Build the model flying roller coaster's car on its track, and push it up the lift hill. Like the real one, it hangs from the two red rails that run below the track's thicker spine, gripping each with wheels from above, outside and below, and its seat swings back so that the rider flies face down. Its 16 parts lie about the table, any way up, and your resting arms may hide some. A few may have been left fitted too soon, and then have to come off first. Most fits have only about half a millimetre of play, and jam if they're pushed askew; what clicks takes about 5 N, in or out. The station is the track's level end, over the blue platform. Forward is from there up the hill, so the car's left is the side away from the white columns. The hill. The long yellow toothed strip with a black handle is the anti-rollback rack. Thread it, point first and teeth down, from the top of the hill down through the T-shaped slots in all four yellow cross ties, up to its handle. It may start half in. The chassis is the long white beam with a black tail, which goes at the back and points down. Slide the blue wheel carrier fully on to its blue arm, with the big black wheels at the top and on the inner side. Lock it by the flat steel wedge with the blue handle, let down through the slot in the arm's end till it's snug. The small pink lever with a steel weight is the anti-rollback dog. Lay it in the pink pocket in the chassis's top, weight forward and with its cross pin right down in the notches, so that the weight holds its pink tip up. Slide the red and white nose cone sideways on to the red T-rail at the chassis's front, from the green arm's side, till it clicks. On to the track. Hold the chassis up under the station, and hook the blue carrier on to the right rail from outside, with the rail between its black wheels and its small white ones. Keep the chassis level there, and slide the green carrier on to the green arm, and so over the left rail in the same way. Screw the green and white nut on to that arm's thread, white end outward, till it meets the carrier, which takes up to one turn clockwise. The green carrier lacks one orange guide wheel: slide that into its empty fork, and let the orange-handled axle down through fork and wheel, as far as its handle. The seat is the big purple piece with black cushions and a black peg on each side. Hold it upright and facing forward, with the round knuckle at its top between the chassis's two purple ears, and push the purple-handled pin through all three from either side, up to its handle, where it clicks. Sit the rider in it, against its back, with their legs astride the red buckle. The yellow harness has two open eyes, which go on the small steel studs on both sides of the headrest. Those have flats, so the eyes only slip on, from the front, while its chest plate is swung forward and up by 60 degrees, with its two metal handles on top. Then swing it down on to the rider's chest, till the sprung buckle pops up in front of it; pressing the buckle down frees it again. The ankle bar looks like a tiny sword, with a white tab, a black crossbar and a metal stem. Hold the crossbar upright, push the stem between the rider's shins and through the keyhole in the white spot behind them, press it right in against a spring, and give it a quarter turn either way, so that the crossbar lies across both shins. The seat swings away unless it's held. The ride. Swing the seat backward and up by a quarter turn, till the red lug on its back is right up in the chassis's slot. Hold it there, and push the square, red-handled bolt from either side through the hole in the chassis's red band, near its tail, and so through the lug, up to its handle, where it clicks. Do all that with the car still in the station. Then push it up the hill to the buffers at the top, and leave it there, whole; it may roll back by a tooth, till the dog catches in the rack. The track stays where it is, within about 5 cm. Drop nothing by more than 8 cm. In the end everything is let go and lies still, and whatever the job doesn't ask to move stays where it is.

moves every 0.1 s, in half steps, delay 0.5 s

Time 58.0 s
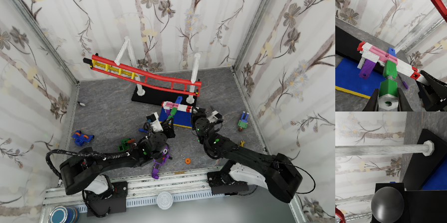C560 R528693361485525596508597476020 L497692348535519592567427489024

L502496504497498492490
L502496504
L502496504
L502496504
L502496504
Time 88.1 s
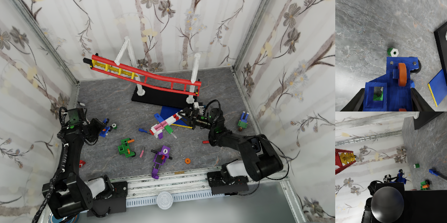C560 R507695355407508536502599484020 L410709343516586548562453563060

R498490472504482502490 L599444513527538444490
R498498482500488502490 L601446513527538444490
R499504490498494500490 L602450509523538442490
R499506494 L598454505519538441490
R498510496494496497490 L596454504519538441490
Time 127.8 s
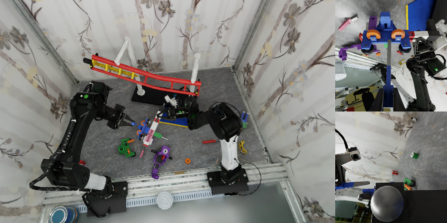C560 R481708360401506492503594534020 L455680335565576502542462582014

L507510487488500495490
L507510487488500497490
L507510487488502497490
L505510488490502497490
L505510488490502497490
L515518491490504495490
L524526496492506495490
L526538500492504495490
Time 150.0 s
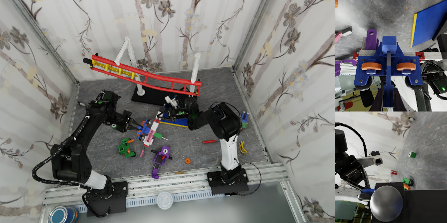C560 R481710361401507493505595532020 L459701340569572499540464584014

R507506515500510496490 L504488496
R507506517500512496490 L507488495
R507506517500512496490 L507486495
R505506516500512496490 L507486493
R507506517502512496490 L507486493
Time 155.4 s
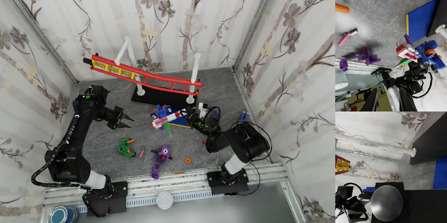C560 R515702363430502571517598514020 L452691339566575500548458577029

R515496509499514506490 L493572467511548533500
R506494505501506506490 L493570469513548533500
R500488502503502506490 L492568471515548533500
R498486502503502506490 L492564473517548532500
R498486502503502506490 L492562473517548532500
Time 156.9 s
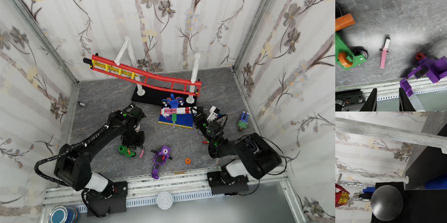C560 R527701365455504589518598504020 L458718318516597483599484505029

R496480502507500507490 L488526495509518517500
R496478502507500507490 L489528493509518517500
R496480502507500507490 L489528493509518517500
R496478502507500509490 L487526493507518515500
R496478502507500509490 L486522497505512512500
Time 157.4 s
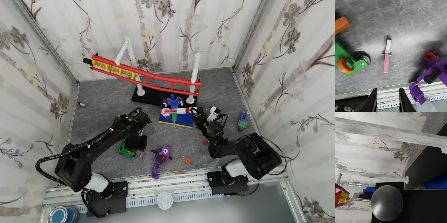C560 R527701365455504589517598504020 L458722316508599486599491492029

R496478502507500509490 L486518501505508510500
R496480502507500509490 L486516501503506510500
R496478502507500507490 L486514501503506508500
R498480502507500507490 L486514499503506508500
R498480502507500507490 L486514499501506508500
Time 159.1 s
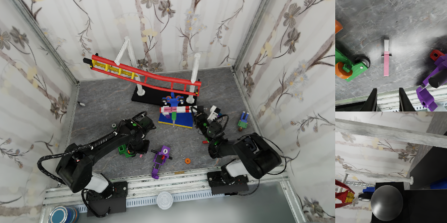C560 R526698366455499589514599508020 L458725314501599490598497481029

L498506502
L498504502
L498504500
L500504500
L500504500
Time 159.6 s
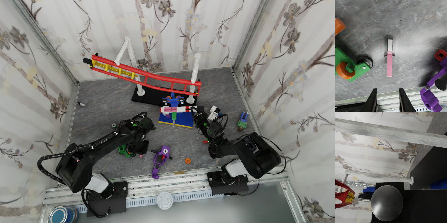C560 R526698366455499589514599508020 L457726314498600491598500480029

L500504500
L500504500
L502522502
L504536504500502502500
L503546506500504502500
L503534506
L503528506
L504524504
L502526502
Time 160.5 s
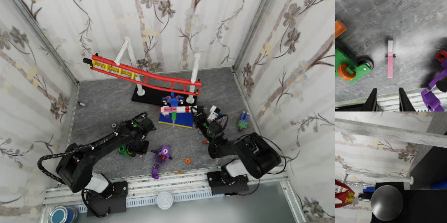C560 R526698365455499589514599508020 L457727314498600491598500479029

L502522500
L502520500
L502520500
L500524498
L500524498
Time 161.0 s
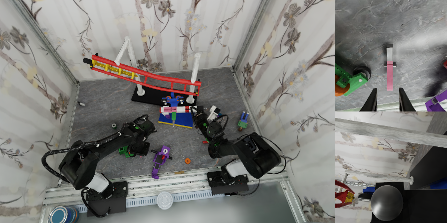C560 R526698366455499589514599508020 L457733315497600492597501477029

L500518500
L500512500
L500508502
L498506500
L498506498
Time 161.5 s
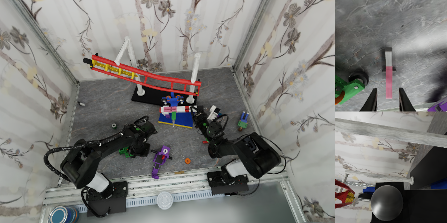C560 R526698366455499589514599508020 L457736315497600492597501477029

L498506498
L498506498
L498506498
L496506498
L496506498
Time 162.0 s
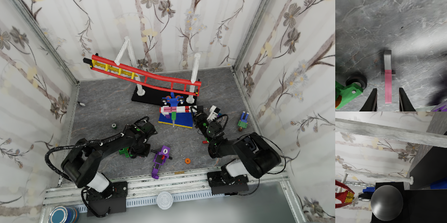C560 R526698366455499589514599508020 L457737315498600492597500477029

L498506498
L498506498
L498506498
L498506498
L498504498
L498504498
L498504498
L498504498
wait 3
L498502500498500500470
L498502500498500500470
L498500500498500500489
L498500500498500500492
L498500500500500500492
L498500500500500500492
L498484500
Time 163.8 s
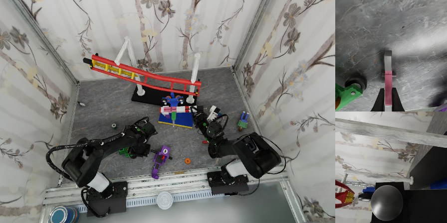C560 R526698366455499589514599508020 L457737315497600492597501477008

L498466500
L498448500
L500432502
L504440504
L502458502
L498474498
L498480500
L502480502
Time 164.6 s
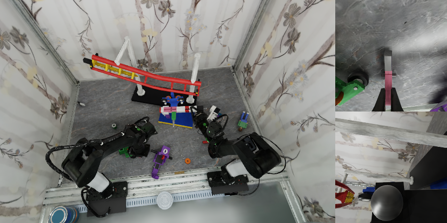C560 R526698366455499589514599508020 L457734314496599490597502477008

L504480504
L504480504
L504480504
L504480504
L504480504
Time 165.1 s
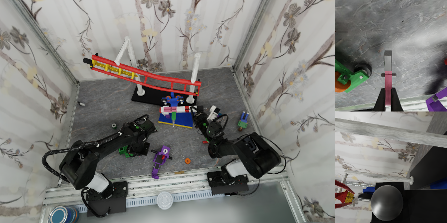C560 R526698366455499589514599508020 L457731314496599490597502477008

L505480507
L505482507
L503486506
L502492502
L502492502
L502492502
L502492502
L502492502
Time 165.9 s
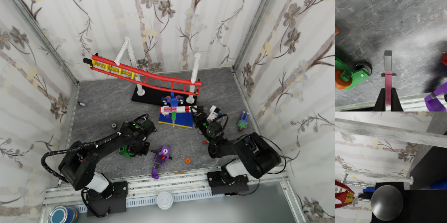C560 R526698366455499589514599508020 L457730314496600491597501477008

L502492502
L502494502
L504494502
L502496502
L502498502
L502498502
L502498502
L479480510512496497492
L454464516524492498492
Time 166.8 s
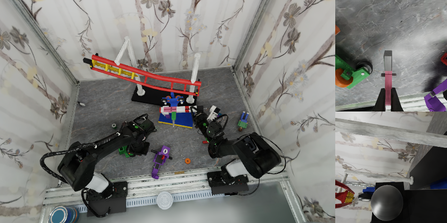C560 R526698366455499589514599508020 L457729314497600491597501477008

L444458517528490498492
L426462516530488503492
L420468515530486505492
L427476512526488506492
R473502488500500498490 L429472514528490506492
R446504473500502496490 L430472518528490506492
R431506466503502494490 L428474518528490506492
R433506468503506492490 L428470520530490505492
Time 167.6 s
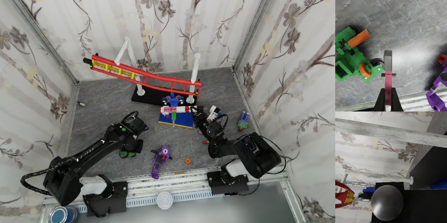C560 R526698366455499589514599508020 L449719318502599511598500483008

R446502475505514492490 L430470520530490505492
R452494478507516495490 L434470520530492505492
R450492478508516495490 L434468522530492505492
R448494477509518493490 L435466526532492503492
R450496478509516493490 L439466531532494503492
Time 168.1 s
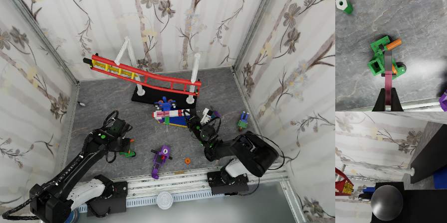C560 R515699360451501587515599507020 L437711320501596529600502491008

R448496475507516493490 L445464533534496501492
R448498475507516493490 L449460538536498499492
R448500475505514492490 L452458540538500497492
R473504486505512494490 L450454544540502498492
R500506498503512494490 L448448548544502498492
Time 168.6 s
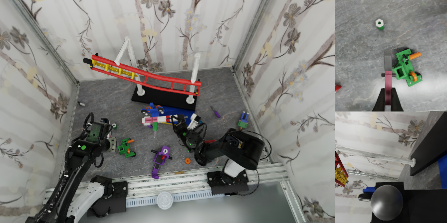C560 R497701352452502588521597509020 L421702322495587548600504503008

R515506507501510494490 L456448546542504500492
R515506507501508494490 L494464546525498492492
R512504505501506494490 L530480545510490483492
R510504505501504494490 L548490542496478476492
R508504505501504494490 L541486536490462471492
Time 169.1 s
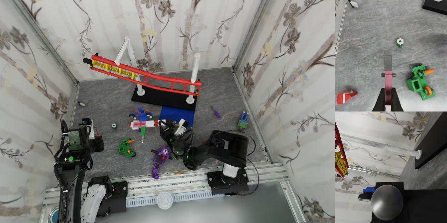C560 R486700346454500589522597511020 L407694324488576564599503515008

R508504505501502494490 L532486529489448469492
R506504503 L530492523487444469492
R506504503 L536496521483442468492
R506504503 L538498519481442468492
R508504503 L542498520481444466492
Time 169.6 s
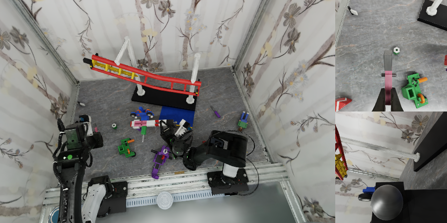C560 R487700347457500590522597511020 L413692329493577564598494517008

R508504503501502494490 L545498518481444466492
R506504503 L551500517481446466492
R506504503 L557498519481448466492
R506504503 L561502519479450464492
R506504503 L565504518475450462492
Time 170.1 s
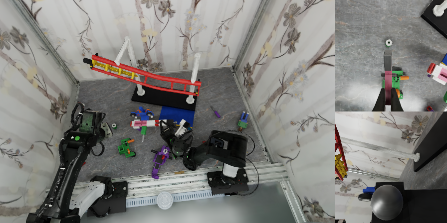C560 R487700347457500590523597511020 L422691332493587548588483544008

R506504503 L569504518475452462492
R506504503 L573504518473454460492
R506504503 L573504516473454460492
R506504503 L575504517473456460492
R506504503 L577504519471456459492
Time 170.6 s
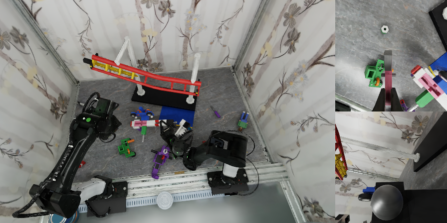C560 R487700347457500590523597511020 L431691335497594535571477567008

R506502503 L579504519471456459492
R506502503 L580506523471456459492
R504500500 L578506521471458461492
R504500500 L561506515479468470492
R504500500 L553506515480472472492
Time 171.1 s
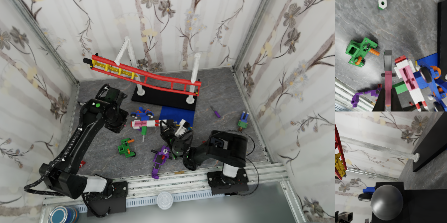C560 R487700347457501590525596511020 L444690339511597521543476587008

L549508514482474474492
L550508520484476475492
R504500500 L544508520488480479492
R504500500 L536514519493488485492
L529516517495492490492
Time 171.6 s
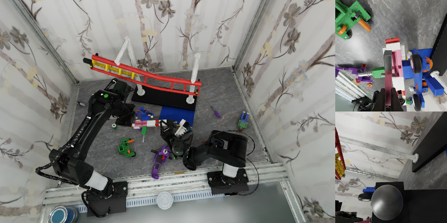C560 R487701347457501590525596511020 L455690343525596512519483597008

L525522516497496492492
L521528514497496494492
L521534512497498494492
L519538510494498495492
L517532510494498495492
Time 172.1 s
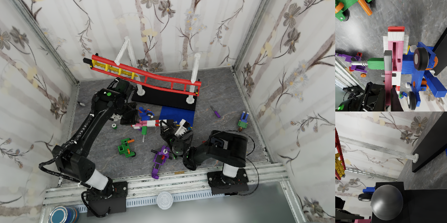C560 R487701347457501590525596511020 L459690344532594510508487599008

L515524509494498495492
L513524507494498495492
L512524505494498495492
L512524505494498495492
L512522503492498495492
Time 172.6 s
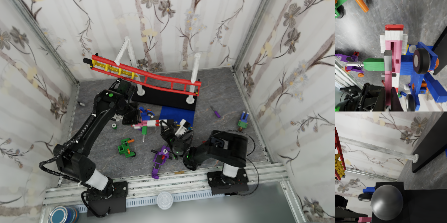C560 R488701347457501590525596511020 L461692345533594511508486599008

L512520503494498495492
L512520503494498495492
L512520505494498495492
L512520503494498495492
L512520503494498495492
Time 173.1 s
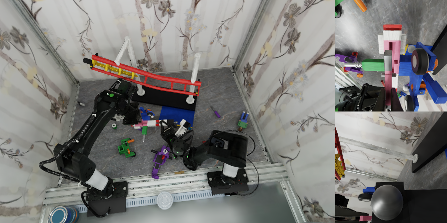C560 R488701347457501590525596511020 L461693346533594511508486599008

L512520503494498495492
L512520503494498495492
L512520503494498495492
L510516503494498497492
L508512503
L504506502
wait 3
L504510504500502496492
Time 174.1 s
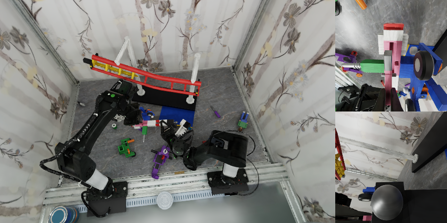C560 R488701347457501590525596511020 L462695346534594510506488599008

L505516507503502494492
L505522508503504494492
L505516510505504494492
L505510512505504494492
L505512510504504496492
L503516508
L501512506
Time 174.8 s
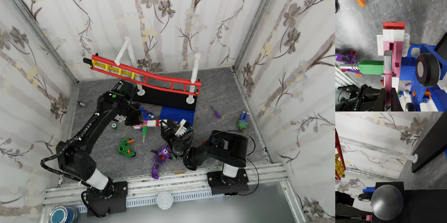C560 R488701347457501590525596511020 L463697346535593509507488599008

L500508504
L500502504
L498502504
L498502504
L498502504
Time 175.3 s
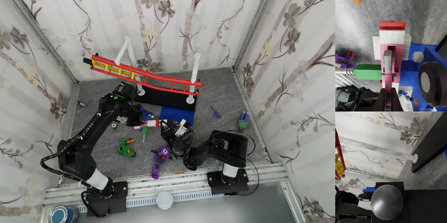C560 R488701347457501590525596511020 L464700347538592509507487599008

hold
hold
L498502502
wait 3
L498502502
L498504504500504498492
L498506504
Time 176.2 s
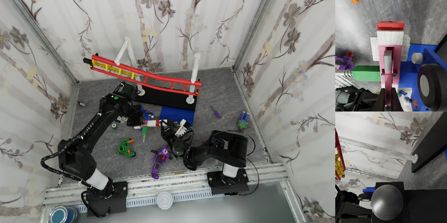C560 R488701347458501591525596511020 L464700347538592510507486599008

L498508504
L498508502
L498508502
L498510502
L500514502
L502516504
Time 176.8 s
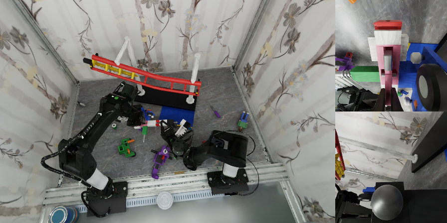C560 R488701347458501591526596511020 L465701347539592509510486599008

L502518502
L502512502
R498496500 L502506502
R498494500
R500494500
